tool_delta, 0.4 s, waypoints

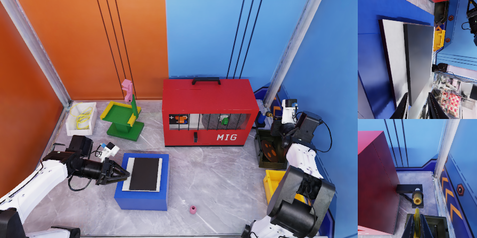R 406 653 563, -1 40 92, 100 1 1, 9. L -191 708 334, 88 48 3, 48 -88 -2, 27. Camera 873, 0 76 65, 100 0 0

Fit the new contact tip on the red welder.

R500501502500500499493 L498502502498498499501
